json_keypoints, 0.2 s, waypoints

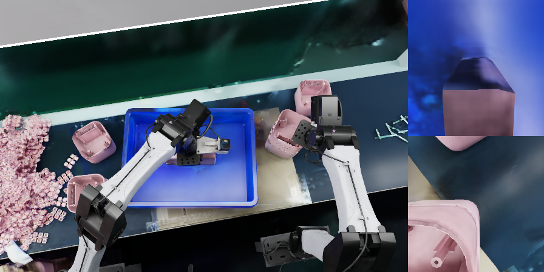R 287 -378 135, 29 -14 -95, -60 -80 -6, 27. L 305 -56 85, -5 -23 -97, -99 17 1, 25. Camera 45 -34 1051, 31 -5 -95, -17 -99 0
{"right": {"points": [252.6, -361.0, 248.5, 301.6, -359.4, 136.5, 273.2, -397.2, 133.5]}, "left": {"points": [310.7, -28.2, 201.2, 283.0, -52.4, 84.8, 327.3, -60.1, 84.6]}}

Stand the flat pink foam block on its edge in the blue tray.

{"right": {"points": [254.3, -360.4, 247.1, 304.4, -359.2, 135.6, 276.9, -396.6, 132.6]}, "left": {"points": [311.0, -26.5, 194.9, 294.5, -53.0, 78.6, 314.2, -56.4, 78.3]}}
